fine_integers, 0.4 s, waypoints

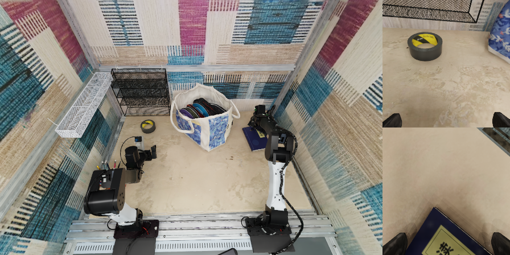R 589 -435 22, 42 -39 -82, -69 -72 -1, 93. L 398 306 89, 91 -11 -39, -7 -99 12, 97. Camera -134 53 879, 65 -1 -76, -2 -100 0
58866,-43527,2154,26017,-10521,8348,9304,39831,30573,8921,25134,111,16466,9666

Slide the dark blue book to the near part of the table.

59264,-42534,562,26947,-9299,7195,9220,39834,30574,8929,25133,110,16470,9666
